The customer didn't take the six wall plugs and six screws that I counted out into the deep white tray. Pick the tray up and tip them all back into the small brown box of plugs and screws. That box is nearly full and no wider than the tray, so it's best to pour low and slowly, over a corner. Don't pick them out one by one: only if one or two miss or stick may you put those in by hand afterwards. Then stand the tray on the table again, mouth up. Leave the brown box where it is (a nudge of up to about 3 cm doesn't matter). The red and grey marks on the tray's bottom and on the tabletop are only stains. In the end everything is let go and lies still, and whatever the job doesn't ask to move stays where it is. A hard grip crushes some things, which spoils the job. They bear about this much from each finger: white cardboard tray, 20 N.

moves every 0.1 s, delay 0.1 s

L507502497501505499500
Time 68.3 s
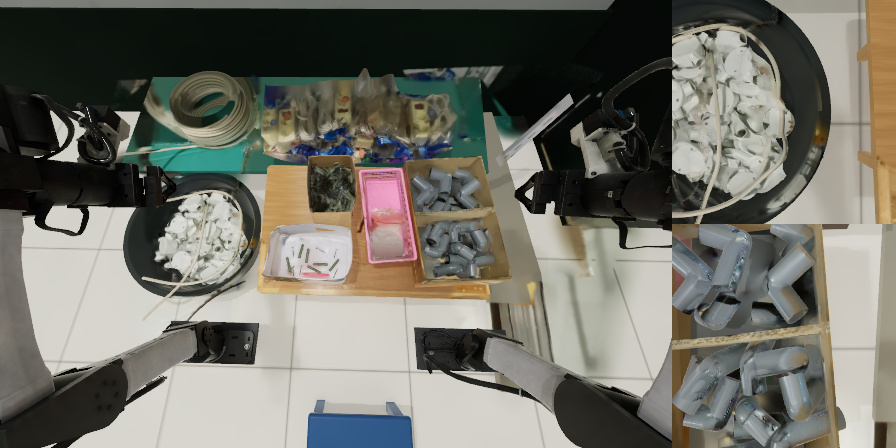C569 R592604304499588548600502499092 L414607308502589545600498499092

L515504494502509498500
L526507489503516497490
L536505486506522496490
L541505484507526495489
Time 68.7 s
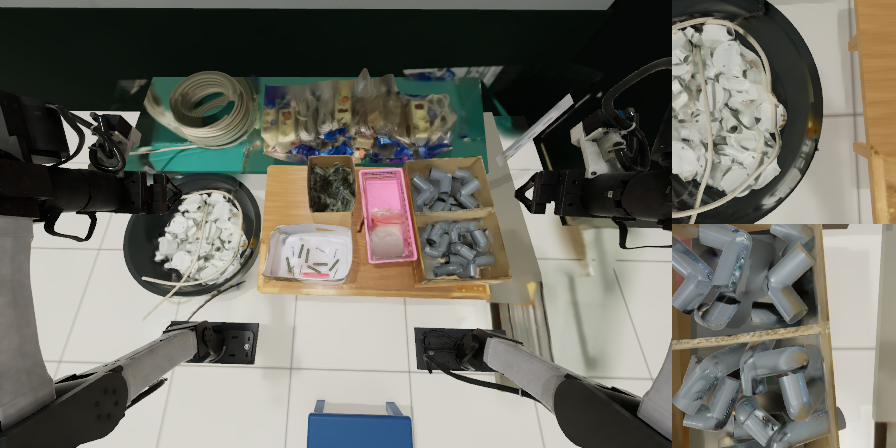C569 R592604304499588548600502499092 L418610306506590544600497492085

L543506484508528495493
L544508484508529495490
L544509484507529494493
L543509484507528494490
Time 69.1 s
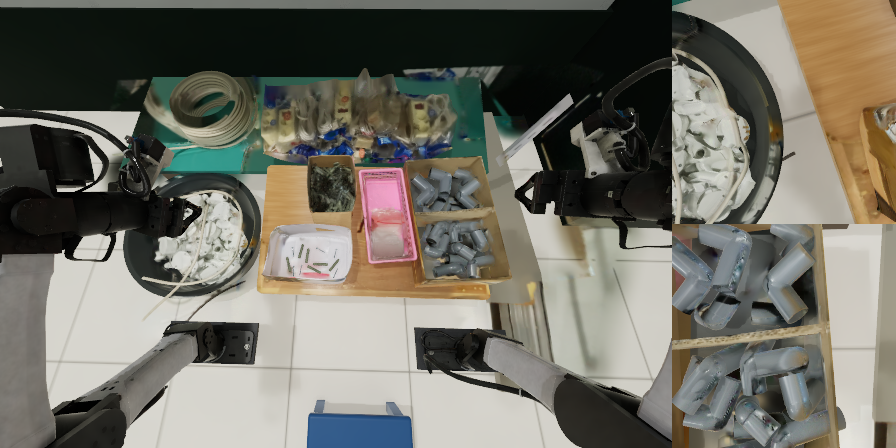C569 R592604304499588548600502499092 L429613301521587545594494468072

L543509484507528494493
L543510483507529494490
L542510482507528494493
L542511482507528493490
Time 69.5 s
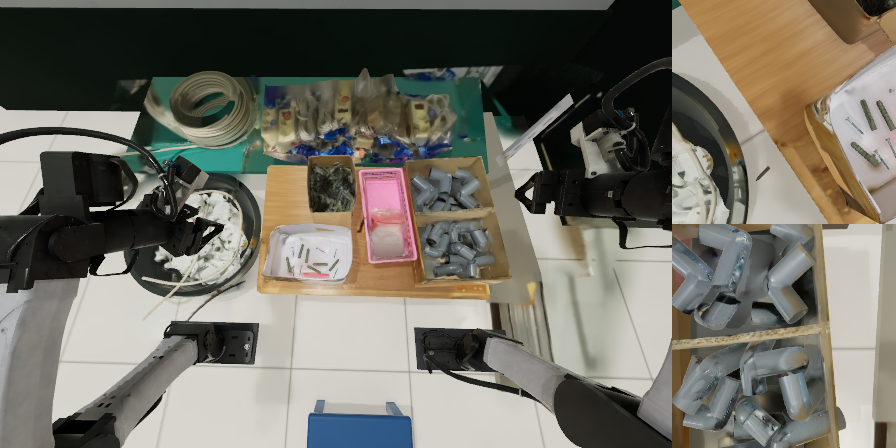C569 R592604304499588548600502499092 L441618296536583542582493444059

L541511482506528493493
L541513481506528493490
L540513481506528493493
L539514480506528493490
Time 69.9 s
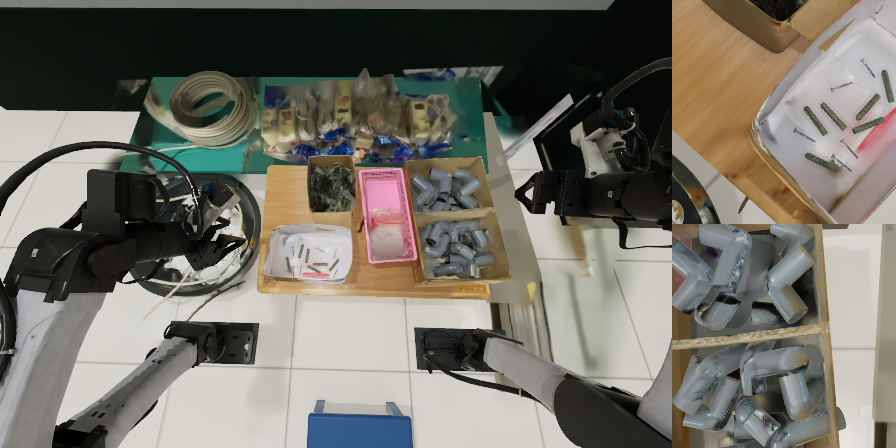C569 R592604304499588548600502499092 L454625291552579533562492422045

L538514480507528493493
L537516480506528493491
L536517479506528493493
L535519480506528493495
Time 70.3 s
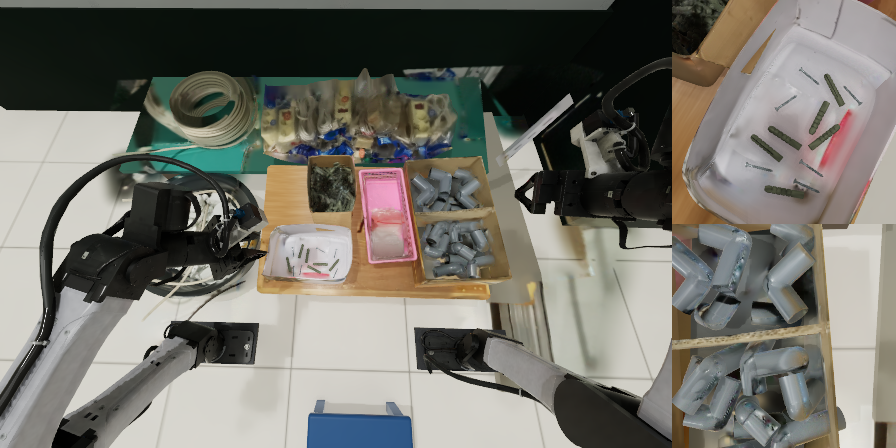C569 R592604304499588548600502499092 L463631287561575524542494409035

L533520480505527493500
L523514484503520495500
L520512486502518495500
L519511488503517494500
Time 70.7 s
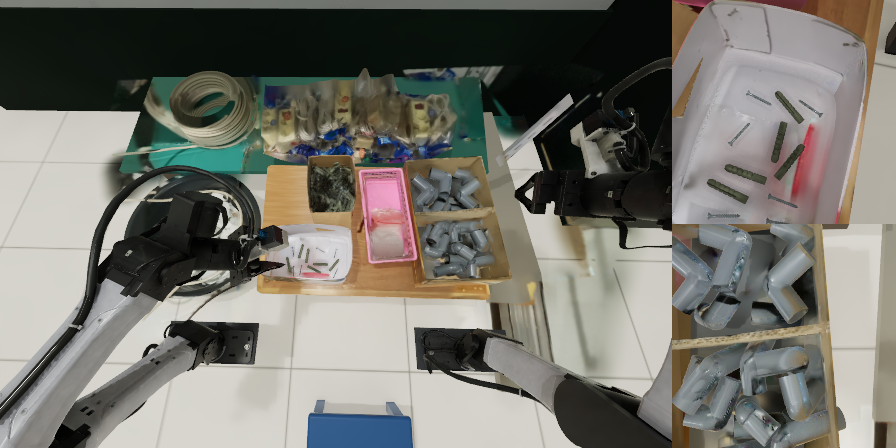C569 R592604303499588548600502499092 L471638283568572512521497402032

L518513488503517495500
L515511487502516495500
L514507489502514495500
L512506490502512495500
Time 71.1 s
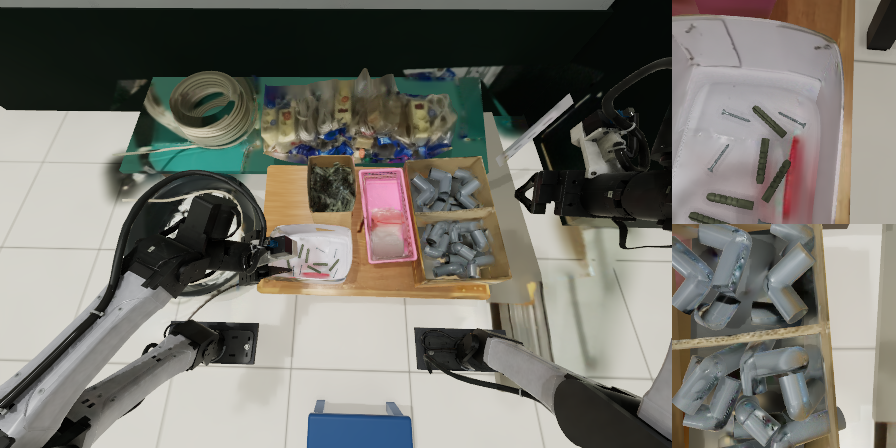C569 R592604303499588548600502499092 L475642281570571505508499400032

L511505491502511495500
L510505491501510496500
L510505492501510496500
L509505492501510496500
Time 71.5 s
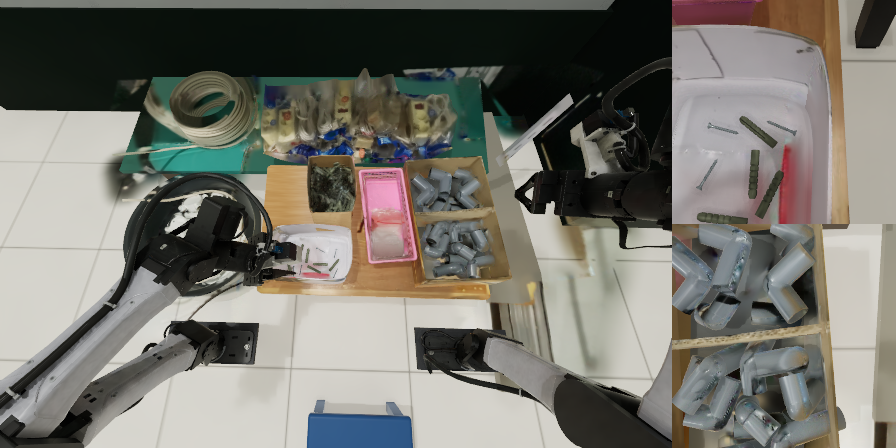C569 R592604303499588548600502499092 L477645280571570501500501400032

L508503492501508496500
L507500493500506496500
L506498493500505496500
L505498494500504496500
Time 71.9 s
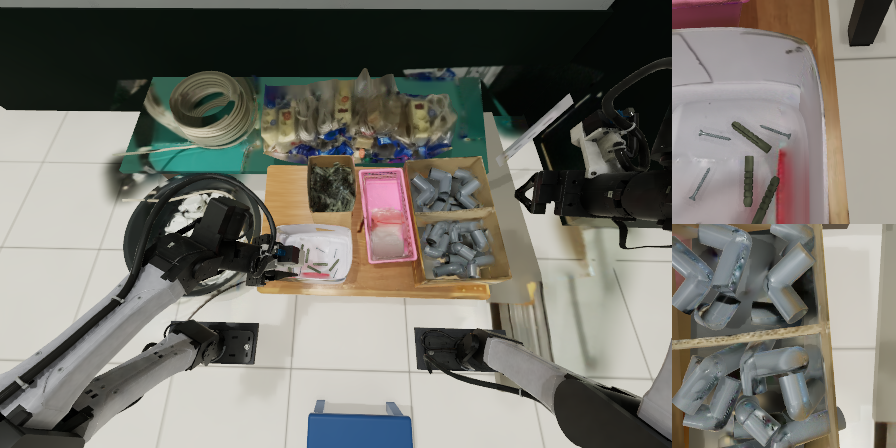C569 R592604303499588548600502499092 L478646279572570498496501400032

L505498494500504496500
L505497494500504496500
L504497495500504497500
L502498497500502498500
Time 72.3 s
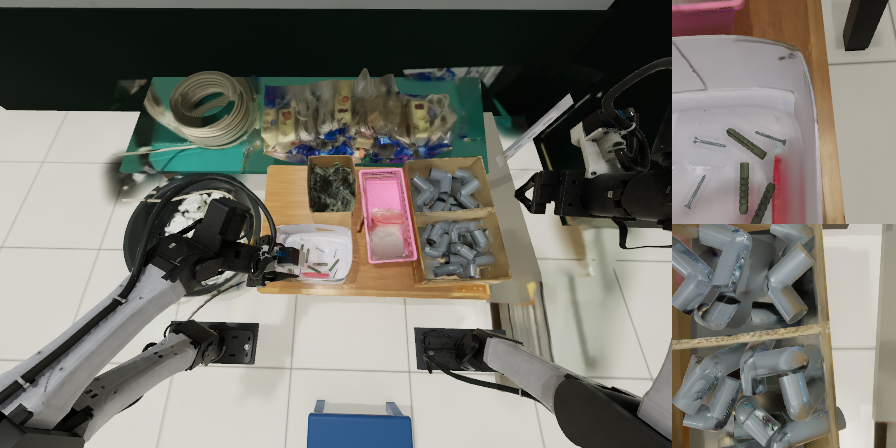C569 R592604303499588548600502499092 L479646278573568496494501400032

L501499498
hold
hold
hold
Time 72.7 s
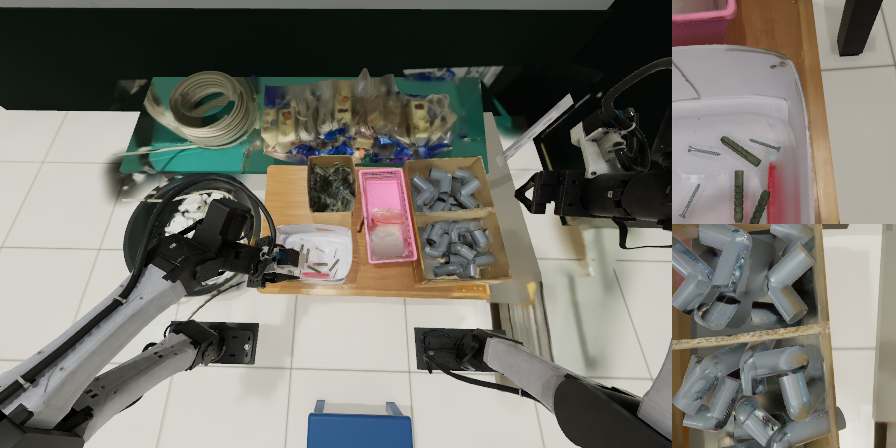C569 R592604303499588548600502499092 L479646278574567495493501400032

hold
L500508492
L501517485
L499515485
L498517494498498502500
L498518501499497502500
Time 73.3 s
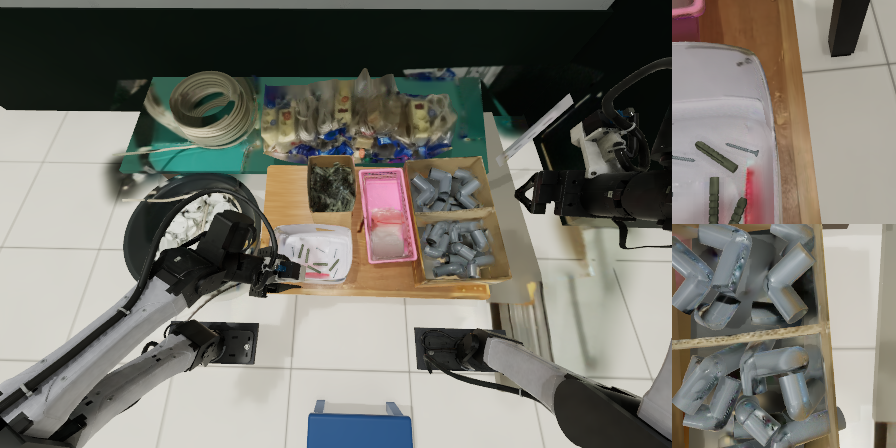C569 R592604303499588548600502499092 L480650273575566495490503401032

L498521502498497502500
L497521501497497503500
L497518501498497503500
L497515501498497503500
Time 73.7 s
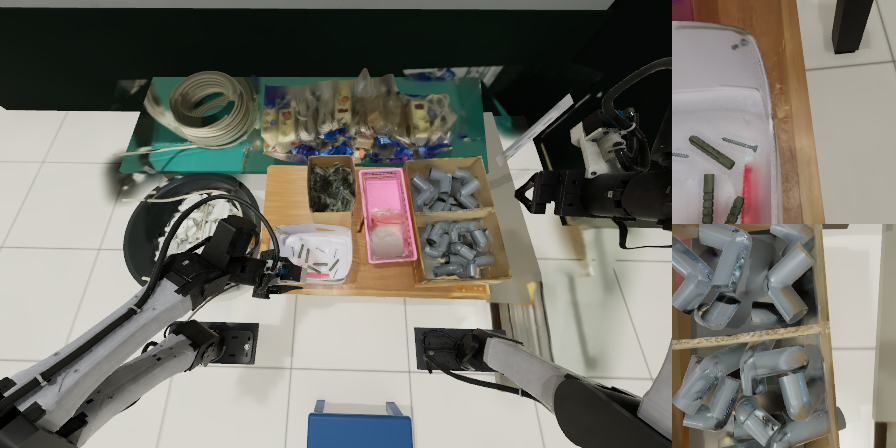C569 R592604303499588548600502499092 L480655273576565495490504401032

L497513502498497503500
L498513502498498503500
L498511502498498503500
L498510503498498503483
